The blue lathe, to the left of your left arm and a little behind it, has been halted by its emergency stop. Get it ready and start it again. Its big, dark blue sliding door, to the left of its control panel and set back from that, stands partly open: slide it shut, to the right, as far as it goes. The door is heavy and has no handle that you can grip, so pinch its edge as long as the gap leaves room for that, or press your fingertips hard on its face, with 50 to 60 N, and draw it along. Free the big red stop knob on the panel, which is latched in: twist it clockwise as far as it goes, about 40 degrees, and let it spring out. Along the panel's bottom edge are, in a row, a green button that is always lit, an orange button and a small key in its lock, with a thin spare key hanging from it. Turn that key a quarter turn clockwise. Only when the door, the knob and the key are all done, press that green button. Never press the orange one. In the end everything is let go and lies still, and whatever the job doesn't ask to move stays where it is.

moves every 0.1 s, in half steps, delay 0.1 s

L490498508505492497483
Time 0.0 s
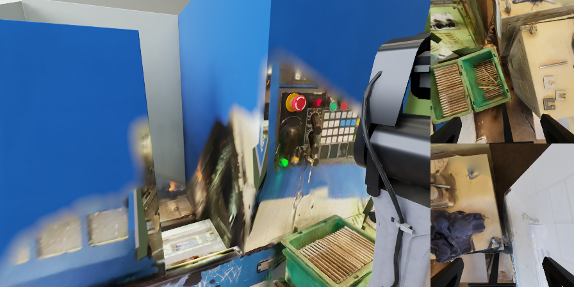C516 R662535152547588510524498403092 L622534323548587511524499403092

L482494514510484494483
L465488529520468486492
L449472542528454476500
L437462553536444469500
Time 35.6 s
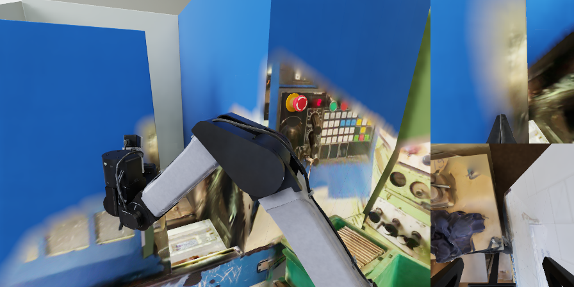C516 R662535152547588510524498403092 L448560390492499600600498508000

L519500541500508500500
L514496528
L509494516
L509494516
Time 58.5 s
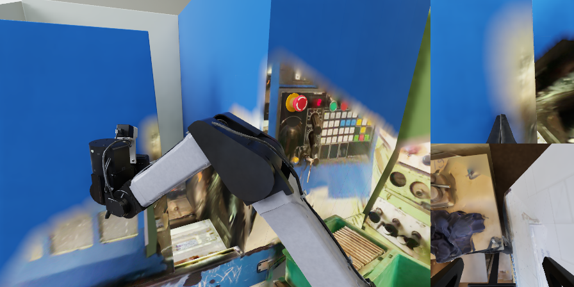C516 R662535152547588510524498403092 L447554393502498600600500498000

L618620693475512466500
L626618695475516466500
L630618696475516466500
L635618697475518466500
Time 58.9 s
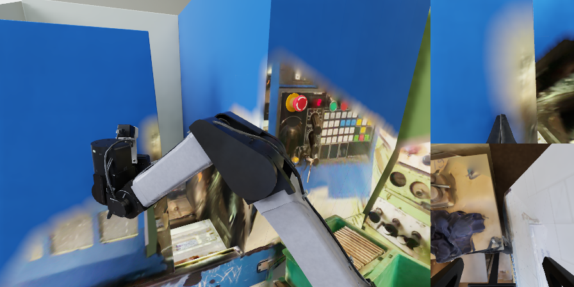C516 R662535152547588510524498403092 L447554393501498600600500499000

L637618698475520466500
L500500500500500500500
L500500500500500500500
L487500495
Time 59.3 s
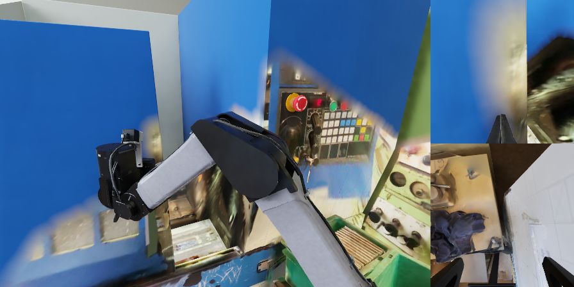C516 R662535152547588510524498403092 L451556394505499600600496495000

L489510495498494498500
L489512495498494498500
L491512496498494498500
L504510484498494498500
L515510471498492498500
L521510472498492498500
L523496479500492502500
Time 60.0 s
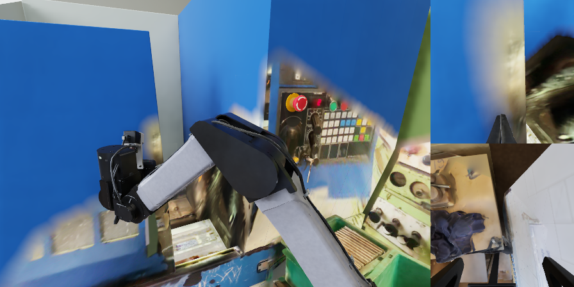C516 R662535152547588510524498403092 L452560393506500600600494494000

L509468498502492509500
L496456509504492511500
L494458509504492511500
L496458507504492511500
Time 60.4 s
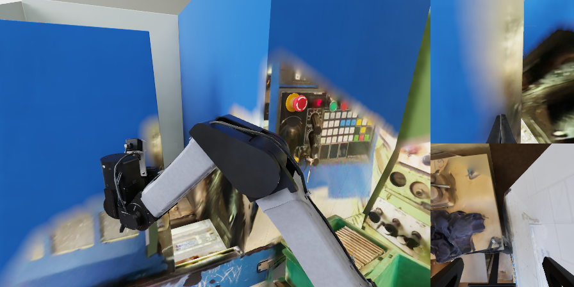C516 R662535152547588510524498403092 L454563393505501600600491495000

L497466503502492509500
L496468499502492509500
L496468499502492509500
L496468499502492509500
L496468499502492509500
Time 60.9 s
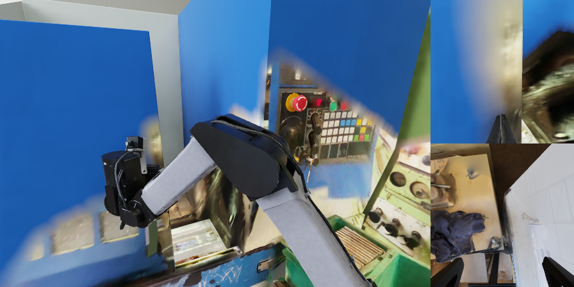C516 R662535152547588510524498403092 L453562394505501600600493496000

L498474500503494507500
L502486498
hold
L502508498
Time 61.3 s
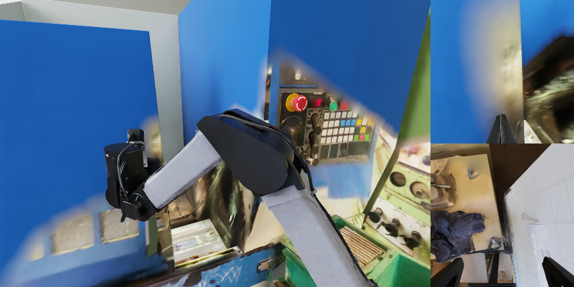C516 R662535152547588510524498403092 L453557394501499600600497499000

L502508498
L502508498
L502508498
L502508498
L502508498
L502508498
L502508498
L500508498
L500506498
L500506498
L500504498
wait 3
L498502502500504500500
L497502503500508500500
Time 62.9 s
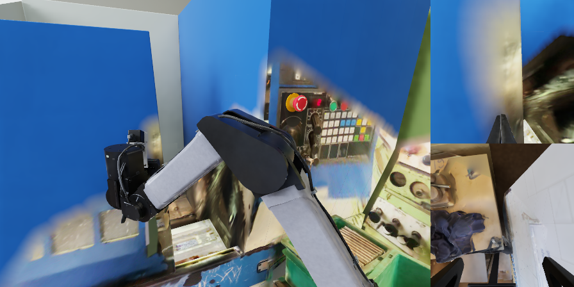C516 R662535152547588510524498403092 L453558394501500600600496499000

L494500507500506500500
L491500512
L485508521500500498500
L482518527499496496500
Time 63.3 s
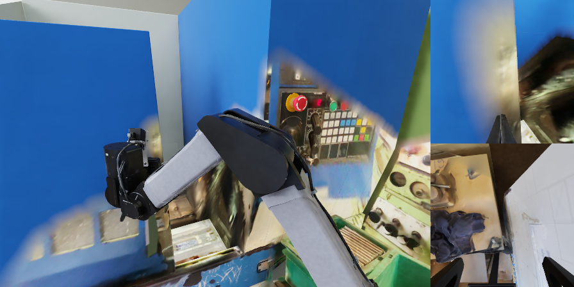C516 R662535152547588510524498403092 L454556394503499600600498496000

L488542555494490488500
L498560580491486484500
L520576609486488480500
L542594641483490476500
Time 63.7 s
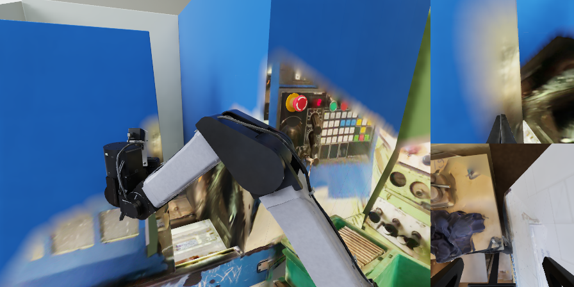C516 R662535152547588510524498403092 L453556395504499600600498496000

L566602659482496473500
L589608674480500473500
L598610680478504472500
L607614687478506472500
L611614687478510472500
L611614687478512472500
L500500500500500500500
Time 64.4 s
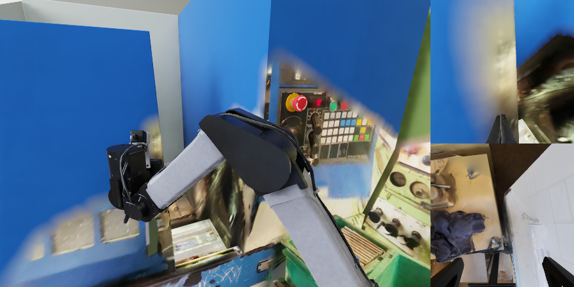C516 R662535152547588510524498403092 L455559394502501600600494498000

L500500500500500500500
L485498493
L483494494
L485494494
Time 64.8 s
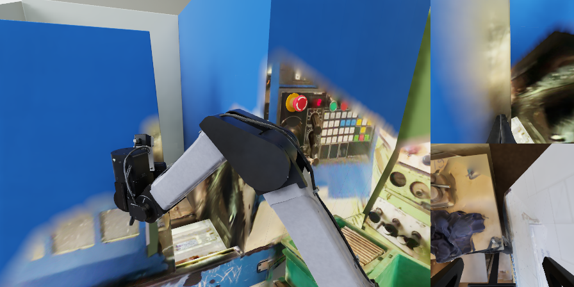C516 R662535152547588510524498403092 L458561395505502600600491496000

L485494494
L486494497
L486494497
L480482479503496505500
L475470464504496509500
L471462467506498512500
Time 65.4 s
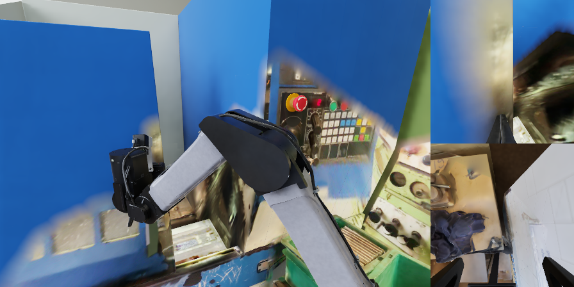C516 R662535152547588510524498403092 L456561394503502600600491497000

L472452477507500514500
L480456508507502514500
L485470529506504512500
L492488527503504507500
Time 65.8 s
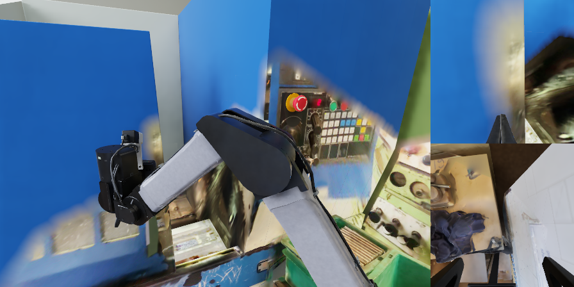C516 R662535152547588510524498403092 L451556390501500600600497499000

L492506519
L498522516
L498524516
L499522514
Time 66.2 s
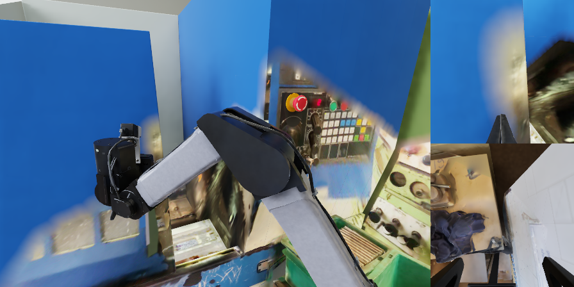C516 R662535152547588510524498403092 L450553391501498600600500499000

L499520514
L501518515
L504510511
L503502507
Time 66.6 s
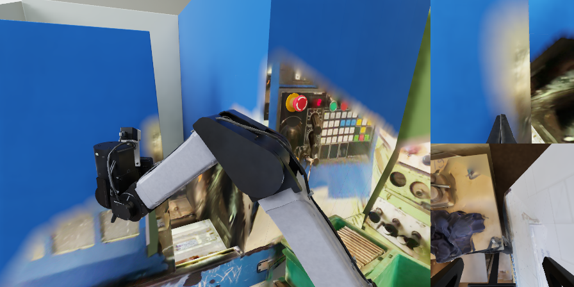C516 R662535152547588510524498403092 L450556392502499600600498498000

hold
L498498500
L498498498
L498500498
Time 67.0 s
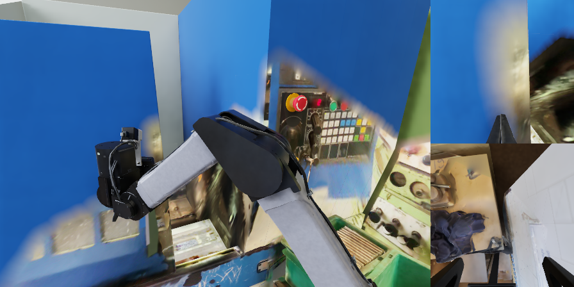C516 R662535152547588510524498403092 L450555393502499600600498498000

hold
L498500502
L495500505500502498500
L494500509
L495500511
L496502518499498496500
L497504524499494496500
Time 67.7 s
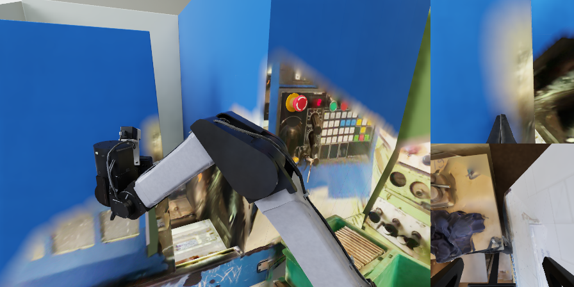C516 R662535152547588510524498403092 L449555393503499600600499497000

L503506552501490496500
L506506579501484496500
L528508613501486496500
L549508647503486497500
L571508666502492498500
L595508684502498498500
L608506691502504498500
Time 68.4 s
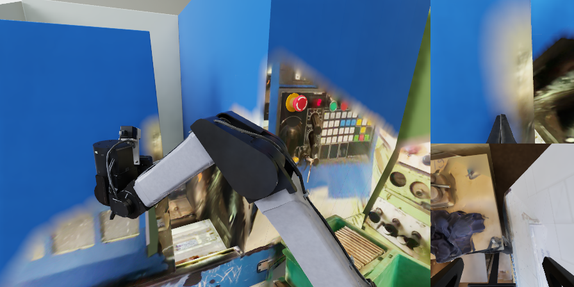C516 R662535152547588510524498403092 L449555394503499600600499497000

L621508700501508496500
L500500500500500500500
L500500500500500500500
L505498522
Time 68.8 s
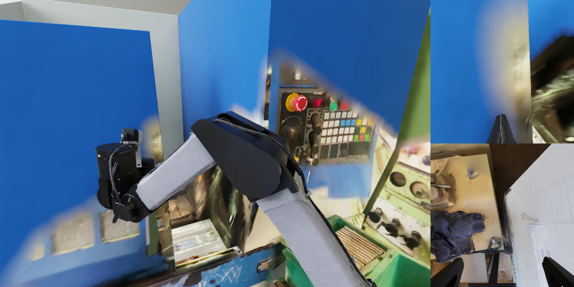C516 R662535152547588510524498403092 L449556392501499600600499499000

L510494527
L504498517
L497504503
L497506503
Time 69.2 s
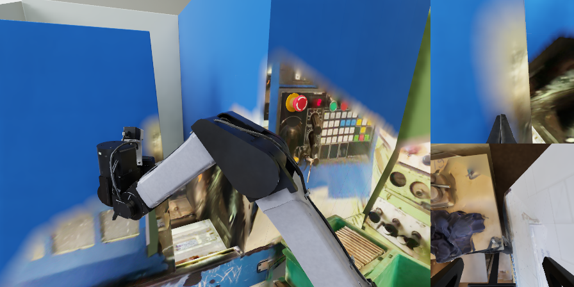C516 R662535152547588510524498403092 L450555394503498600600500497000

L497506503
L517504496499500496500
L536504486
L552506489497502493500
L561492495
L540458513505502505500
L519444525506500512500
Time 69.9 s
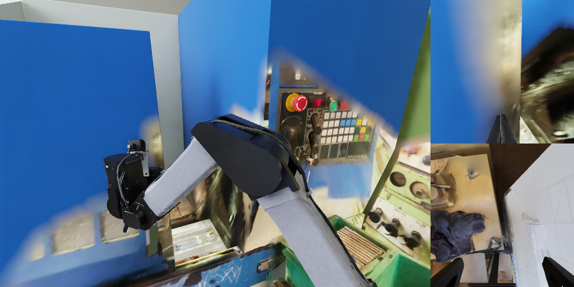C516 R662535152547588510524498403092 L455564394505502600600491495000

L507446516508498512500
L503448513506498510500
L503452513506498510500
L503452513506496510500
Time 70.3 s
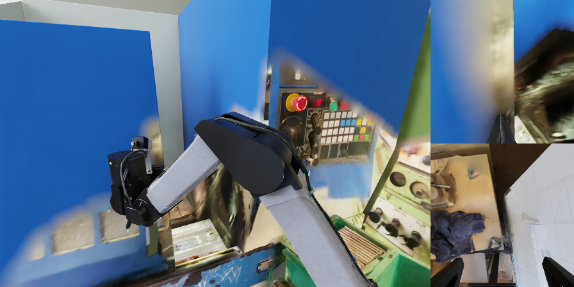C516 R662535152547588510524498403092 L457562395506502600600492494000

L503454513506496510500
L504458511506496510500
L504458511506496510500
L504460511506496510500
L504460511506496510500
L504460511506496510500
L504460511506496510500
L504460511506496510500
L504460511506496510500
L504460511506496510500
L504460511506496510500
L504460511506496510500
L504460511506496510500
L500500500500500500500
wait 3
L499498504503498505500
L499498506506496510500
L494500515506494510500
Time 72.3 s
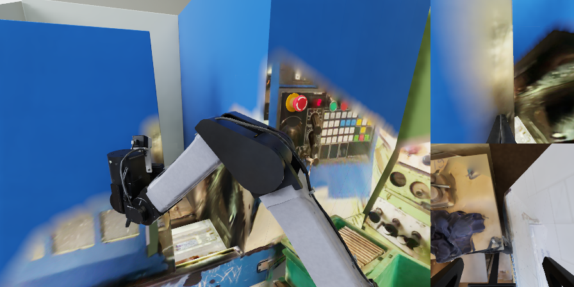C516 R662535152547588510524498403092 L456562395506501600600493494000

L491506523505490507500
L494520546500486500500
L497530567499480496500
L515540596495482493500
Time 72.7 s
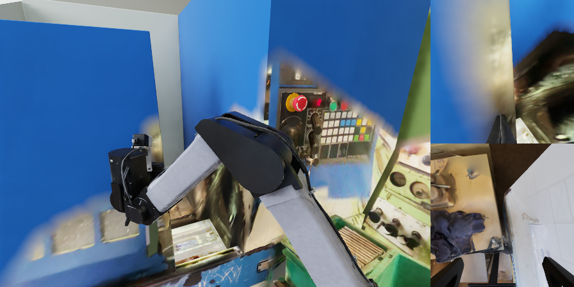C516 R662535152547588510524498403092 L456560395506500600600496495000

L532550622494482490500
L554554640494490490500
L577558657492496490500
L590560662491502488500
L603560669491508486500
L607560670491514486500
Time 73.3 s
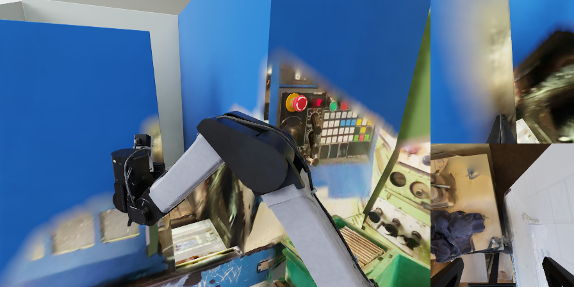C516 R662535152547588510524498403092 L456560395503500600600497497000

L611562671491516486500
L500500500500500500500
L500500500
L505500505
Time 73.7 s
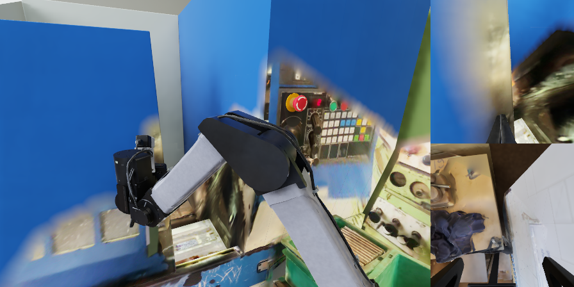C516 R662535152547588510524498403092 L457561395502500600600496498000

L502502498
L502502498
L502502500500506500500
L499502504500510500500
L495508513500506500500
L493522521497500495500
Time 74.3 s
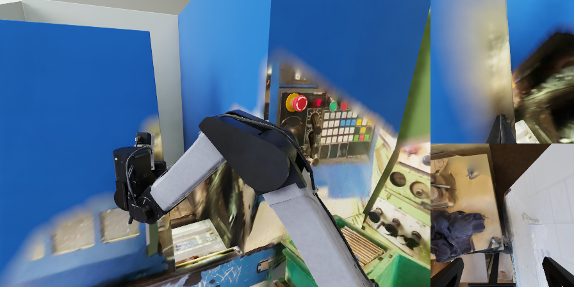C516 R662535152547588510524498403092 L457558396503499600600499497000

L512554548493498486500
L530570577490498481500
L560580604486506478500
L593590630485514476500
L606594637483518476500
L621596645483524476500
L622596647483524476500
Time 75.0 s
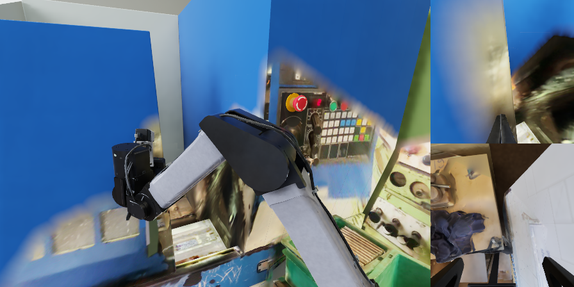C516 R662535152547588510524498403092 L457557396504498600600500496000

L621598645482522473500
L500500500500500500500
L500500500500500500500
L497502503
L497502503
L496502507497502495500
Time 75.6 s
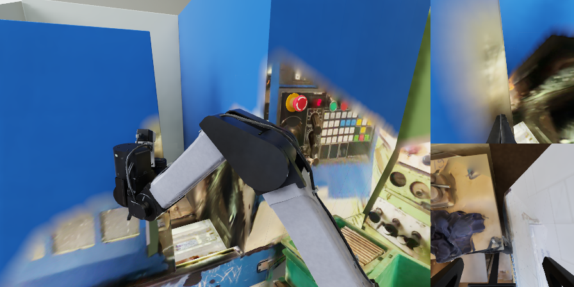C516 R662535152547588510524498403092 L457557396505498600600500495000

L496508509496500491500
L492522517493496486500
L488530524493492486500
L491566547487486476500
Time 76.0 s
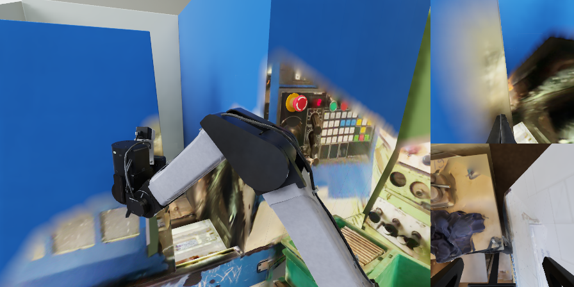C516 R662535152547588510524498403092 L457556397507498600600500493000

L494600572480478469500
L514634600472478461500
L535664625465478455500
L558680640460484452500
L583694656456490449500
